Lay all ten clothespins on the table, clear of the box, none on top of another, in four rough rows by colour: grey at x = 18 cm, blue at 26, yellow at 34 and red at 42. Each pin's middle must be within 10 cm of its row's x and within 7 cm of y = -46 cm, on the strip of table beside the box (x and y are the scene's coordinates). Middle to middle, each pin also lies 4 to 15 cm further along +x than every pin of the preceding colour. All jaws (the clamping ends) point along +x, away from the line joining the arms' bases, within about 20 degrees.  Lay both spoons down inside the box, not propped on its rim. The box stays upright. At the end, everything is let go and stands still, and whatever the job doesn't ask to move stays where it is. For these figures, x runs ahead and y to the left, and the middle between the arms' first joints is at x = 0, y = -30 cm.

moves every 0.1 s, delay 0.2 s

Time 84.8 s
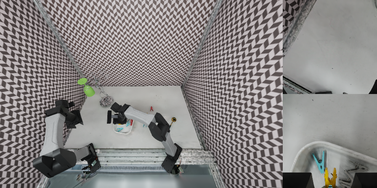C550 R455702338459591500486494599015 L380680324485595527587500550049

R501485499502500503490
R501490499
R502497499
R502503499
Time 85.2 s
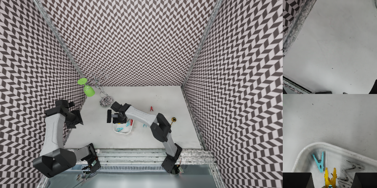C550 R455698338456590502486492599015 L380680324485595527587500550049

R502505499
R502505499
R502505499
R502505499
R502505499
R502505499
R501504499
R501503499
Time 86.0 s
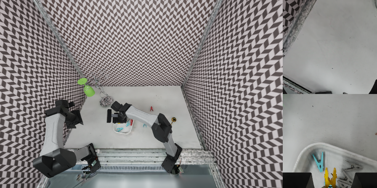C550 R455697338455589502486491599015 L380680324485595527587500550049

R500502500
R500502500
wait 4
R511486510499507500490
R521470520498515500490
R527461525498521500490
R527453531500526502490
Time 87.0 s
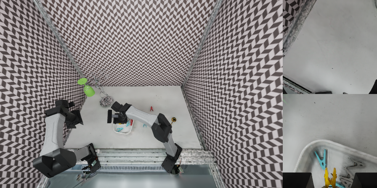C550 R458698337459591500487495599015 L380680324485595527587500550049

R530459527500528502490
R531465523500528502490
R531472523501529502490
R530477523501529502490
